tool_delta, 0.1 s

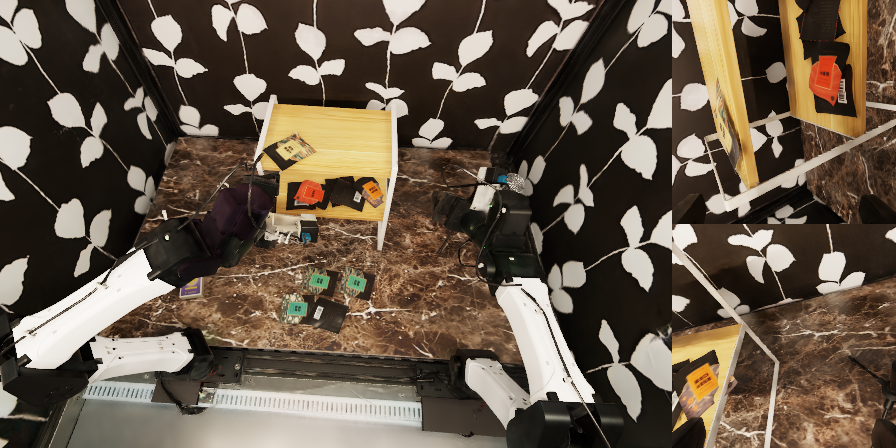R 274 632 450, -17 42 89, 93 37 1, 94. L -119 552 386, 23 51 83, -13 86 -49, 86. Camera 890, 1 85 52, 100 -1 0

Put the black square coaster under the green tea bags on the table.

R500500500 L502465524501506505501
